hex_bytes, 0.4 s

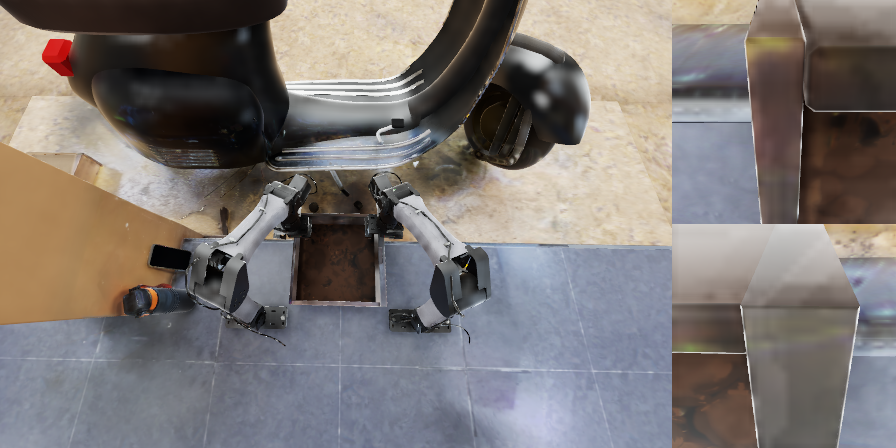R 141 803 212, -5 99 -14, 100 5 -3, 69. L -141 805 210, 0 99 -17, 100 0 -1, 69. Camera 897, -1 95 30, 100 1 0

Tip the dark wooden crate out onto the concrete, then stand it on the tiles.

62E9166356498BC8983FD63B6AD6219DA8FE7AC3E1
